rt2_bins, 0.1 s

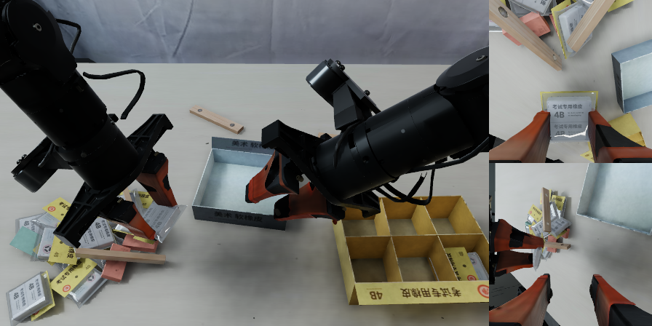R 283 -32 131, 12 72 -68, 9 -69 -72, 41. L 283 96 100, -5 -40 -92, 89 -44 14, 34. Camera -11 -12 476, 71 2 -71, 2 -100 -1

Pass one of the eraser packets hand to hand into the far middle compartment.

0 128 132 131 131 128 126 152 128 126 129 124 130 132 255
